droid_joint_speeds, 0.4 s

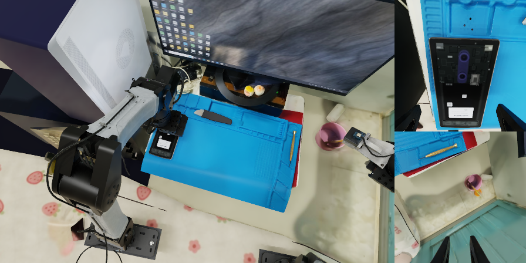R joints -21 78 82 -72 -7 -84, 281 -336 224, 39 -2 -92, 83 -43 36, 26. L joints -9 105 73 -55 0 -5, 339 198 47, 6 0 -100, -7 -100 0, 93. Camera 43 39 807, 37 7 -93, 19 -98 0

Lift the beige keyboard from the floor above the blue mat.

[0.00, 0.00, 0.00, 0.00, 0.00, 0.00, 0.72, 0.00, 0.00, 0.00, 0.00, 0.00, 0.00, 0.00]
